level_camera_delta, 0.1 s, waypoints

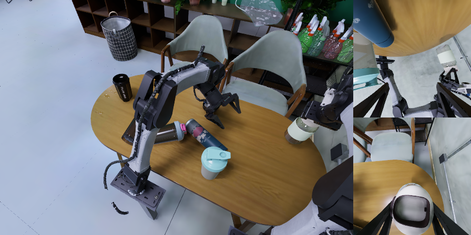R 518 501 404, 30 82 49, 85 1 -53, 66. L 212 524 419, 62 61 -49, 74 -26 61, 92. Camera 714, 0 78 63, 100 0 0

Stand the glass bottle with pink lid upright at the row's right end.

R540520500498509500477 L500500500499500500501
